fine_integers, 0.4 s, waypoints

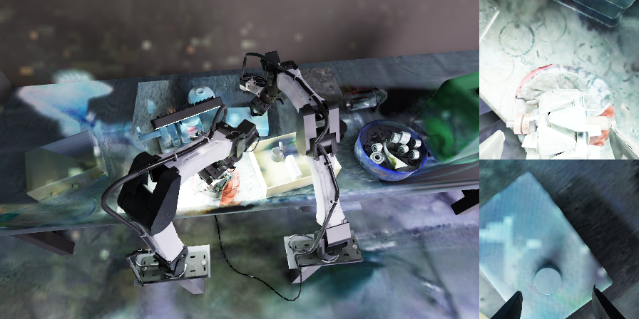R 529 -88 95, 28 31 -91, 76 -65 1, 59. L 274 95 113, 33 36 -87, 70 -72 -3, 91. Camera -177 32 854, 54 -3 -84, -10 -100 -2
52902,-8801,9493,-26462,-12202,-5820,5889,27369,9519,11277,-26396,-10606,-6677,9111

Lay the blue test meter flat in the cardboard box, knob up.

52388,-8372,8775,-26299,-12440,-5599,5866,27784,9590,11931,-26419,-10614,-7050,9180
